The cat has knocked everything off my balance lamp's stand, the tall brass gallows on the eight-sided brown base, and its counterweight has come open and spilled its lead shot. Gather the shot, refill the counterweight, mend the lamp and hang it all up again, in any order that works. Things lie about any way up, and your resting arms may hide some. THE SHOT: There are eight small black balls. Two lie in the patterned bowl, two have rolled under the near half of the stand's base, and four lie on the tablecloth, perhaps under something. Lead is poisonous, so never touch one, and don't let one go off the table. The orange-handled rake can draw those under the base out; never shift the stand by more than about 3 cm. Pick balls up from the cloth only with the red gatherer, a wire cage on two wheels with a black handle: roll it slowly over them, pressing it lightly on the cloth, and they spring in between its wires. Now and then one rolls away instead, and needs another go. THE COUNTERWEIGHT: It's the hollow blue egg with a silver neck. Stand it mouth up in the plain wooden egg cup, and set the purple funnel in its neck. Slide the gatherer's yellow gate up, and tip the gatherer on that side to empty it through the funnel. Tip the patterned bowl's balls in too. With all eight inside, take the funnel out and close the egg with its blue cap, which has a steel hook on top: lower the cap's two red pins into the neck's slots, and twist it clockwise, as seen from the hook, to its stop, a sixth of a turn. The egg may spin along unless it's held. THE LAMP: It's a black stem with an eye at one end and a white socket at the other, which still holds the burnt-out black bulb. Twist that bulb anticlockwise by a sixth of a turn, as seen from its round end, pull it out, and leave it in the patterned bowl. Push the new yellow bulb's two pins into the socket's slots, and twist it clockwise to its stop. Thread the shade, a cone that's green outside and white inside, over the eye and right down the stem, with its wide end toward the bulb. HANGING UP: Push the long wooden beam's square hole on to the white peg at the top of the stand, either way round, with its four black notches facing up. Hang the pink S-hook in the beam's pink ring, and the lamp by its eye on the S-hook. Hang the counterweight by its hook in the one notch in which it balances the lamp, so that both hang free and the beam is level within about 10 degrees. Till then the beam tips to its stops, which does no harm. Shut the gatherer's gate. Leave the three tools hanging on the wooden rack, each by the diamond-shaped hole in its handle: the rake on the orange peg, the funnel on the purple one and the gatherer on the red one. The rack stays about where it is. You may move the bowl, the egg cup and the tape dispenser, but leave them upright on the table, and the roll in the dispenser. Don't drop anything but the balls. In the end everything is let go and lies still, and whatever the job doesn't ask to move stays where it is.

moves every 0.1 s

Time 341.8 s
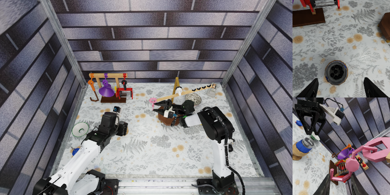C550 R509676374401487504513419558035 L463689355522569569596495474073

hold
hold
hold
R500499499501500500522
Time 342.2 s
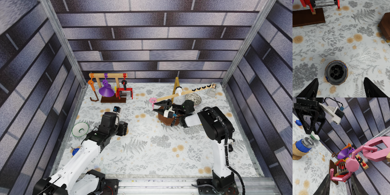C550 R509676374401487504513419558035 L463689355522569569596495474073

R500499499501499500522
R500499499500499500521
R500497498
R500496498
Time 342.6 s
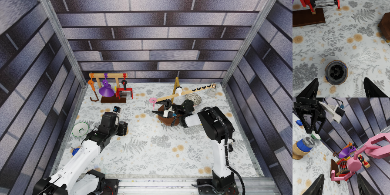C550 R509677374401488505512421560056 L463689355522569569596495474073

R500496498
R509496497504499500500
R518496495504499498500
R524500488503505495500
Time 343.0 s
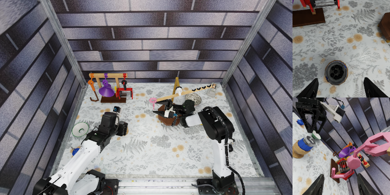C550 R512678374401489505512420559056 L463689355522569569596495474073

R526502480502511492500
R518497469500515492500
R511495467499518493500
R512496471490522493500
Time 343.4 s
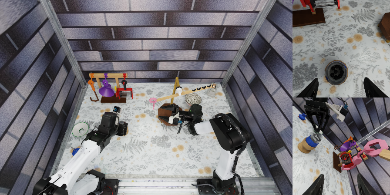C550 R519677364402497519514421560056 L463689355522569569596495474073

R513498474481524494500
R522500479476527494500
R529505482473529495500
R539517486470531494500
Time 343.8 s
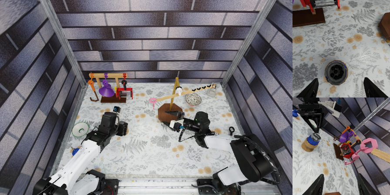C550 R525673355409506542526431568056 L463689355522569569596495474073

R545527488467531494500
R551533491466532494500
R555537491466532495500
R558537491467532496500
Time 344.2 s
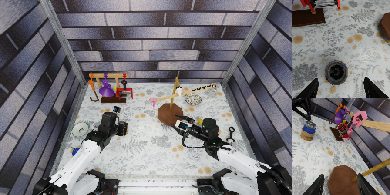C550 R538676351425523562545449573056 L463689355522569569596495474073

R561537492467533497500
R562533490468533498505
R563529487469533499505
R563523483471533501500
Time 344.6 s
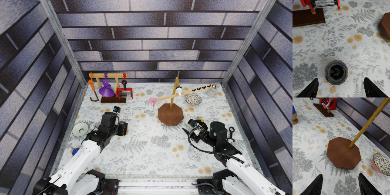C550 R558684348449543575568467565060 L463689355522569569596495474073

R561515481473533502500
R559510478474532503500
R557510475475532504500
R555509471476532505505
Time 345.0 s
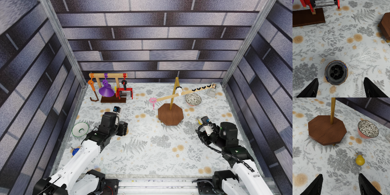C550 R577685343475560576588482543061 L463689355522569569596495474073

R551508468477532506505
R548507468477532506500
R546507468477531507500
R544507469478531507500
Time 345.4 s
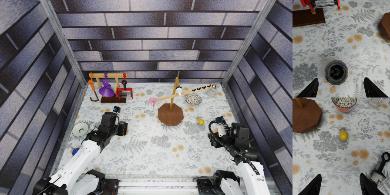C550 R594686335497575566599493513064 L463689355522569569596495474073

R543509470478531507500
R542511472479529507500
R544512475480529506500
R543516477481526506500
